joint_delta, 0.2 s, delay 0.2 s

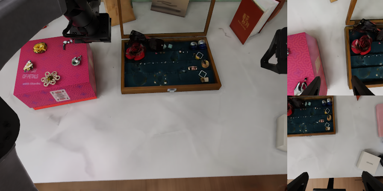R joints -13 77 98 -84 -5 -12, 275 -272 305, 44 0 -90, 0 -100 0, 92. L joints -12 113 105 -54 -3 -12, 478 139 169, 45 -3 -89, 0 -100 3, 54. Camera 56 -2 559, 49 1 -87, 1 -100 0

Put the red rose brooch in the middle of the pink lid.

L441583574544446408509
